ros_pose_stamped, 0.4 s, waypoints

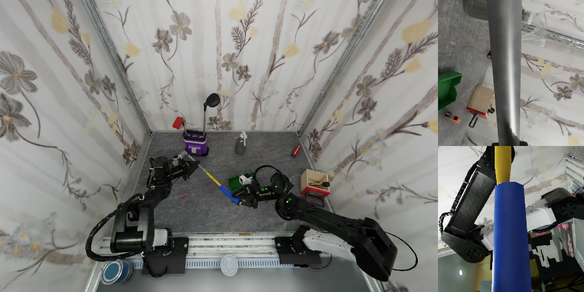R 137 -1 258, -11 99 -2, -26 -5 -96, 24. L 338 172 195, 52 -83 -17, 29 -2 96, 11. Camera -112 73 897, 63 -2 -78, -1 -100 1
right_pose: {position: {x: 0.1366, y: -0.0015, z: 0.2578}, orientation: {x: -0.713, y: 0.055, z: 0.132, w: 0.686}}
right_gripper: {position: 0.0245}
left_pose: {position: {x: 0.3378, y: 0.1718, z: 0.1952}, orientation: {x: 0.706, y: 0.298, z: 0.104, w: 0.634}}
left_gripper: {position: 0.0115}

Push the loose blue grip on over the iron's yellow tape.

right_pose: {position: {x: 0.1452, y: 0.0037, z: 0.2618}, orientation: {x: -0.718, y: 0.087, z: 0.114, w: 0.681}}
right_gripper: {position: 0.0000}
left_pose: {position: {x: 0.3311, y: 0.1660, z: 0.1942}, orientation: {x: 0.712, y: 0.281, z: 0.091, w: 0.637}}
left_gripper: {position: 0.0000}
